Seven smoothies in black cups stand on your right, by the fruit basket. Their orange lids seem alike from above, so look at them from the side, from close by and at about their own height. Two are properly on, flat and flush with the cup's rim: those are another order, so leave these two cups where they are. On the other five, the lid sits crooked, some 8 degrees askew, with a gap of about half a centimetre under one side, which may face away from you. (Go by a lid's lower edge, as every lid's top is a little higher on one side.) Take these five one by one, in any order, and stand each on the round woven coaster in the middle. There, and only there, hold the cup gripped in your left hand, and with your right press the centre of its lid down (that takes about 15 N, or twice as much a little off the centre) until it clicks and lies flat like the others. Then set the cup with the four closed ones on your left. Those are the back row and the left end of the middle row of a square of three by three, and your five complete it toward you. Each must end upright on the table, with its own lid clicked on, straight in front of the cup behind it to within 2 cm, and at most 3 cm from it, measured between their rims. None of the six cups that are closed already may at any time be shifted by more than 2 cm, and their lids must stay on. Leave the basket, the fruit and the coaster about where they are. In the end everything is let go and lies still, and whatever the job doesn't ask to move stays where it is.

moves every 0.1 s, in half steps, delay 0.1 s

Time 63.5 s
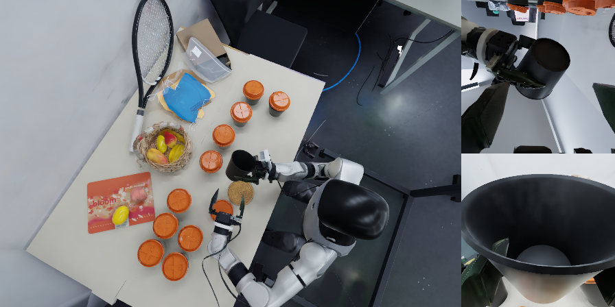C574 R504689292403478505495543590069e590717295 L501695272524502597403508524081e521676198

L499512477477492454500
L498514478477490454500
L498514478477490454500
L496514477477488454500
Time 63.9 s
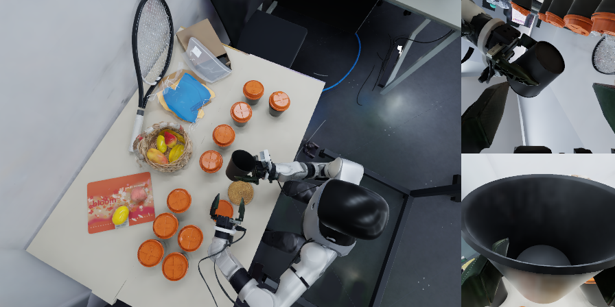C574 R504689292403478505495543590069e590717295 L501695269522508597408535517081e523671195

L498514478478488455500
L498514478478486455500
L499514477480486454500
L499514477480486454500
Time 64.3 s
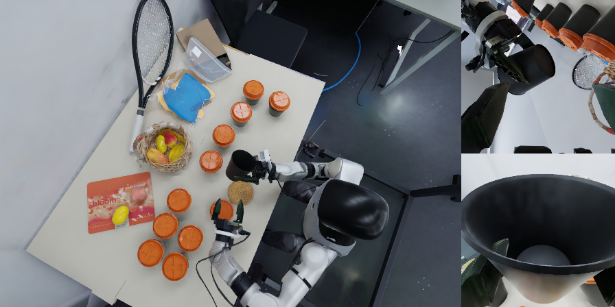C574 R504689292403478505495543590069e590717295 L501696266518515597419558506081e524669194

L499516480480484454495
L499516480480484454495
L498516478480482454493
L498516478483482454500
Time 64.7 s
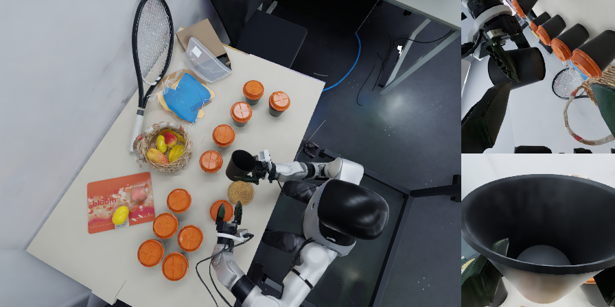C574 R504689292403478505495543590069e590717295 L502697264516521596436576494076e525667193

L496514480483480454495
L497514481483480454500
L497514481483480454495
L500516482484480456500
